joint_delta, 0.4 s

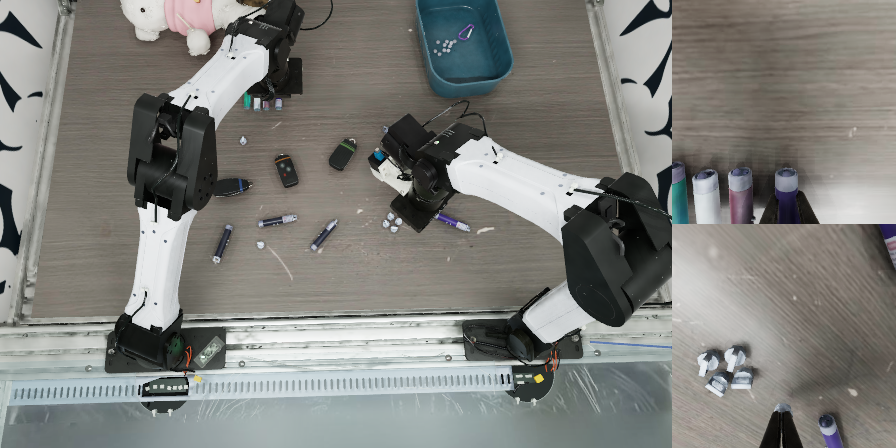R joints 37 96 59 -53 1 -7, 225 -136 34, 0 0 -100, 69 -72 0, 2. L joints -24 139 116 -51 -7 -21, 500 115 15, 30 1 -95, -1 -100 -1, 11. Camera -44 26 861, 29 -2 -96, -3 -100 1

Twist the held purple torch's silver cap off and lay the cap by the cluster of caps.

R504524489534502495498 L499500489514501499489
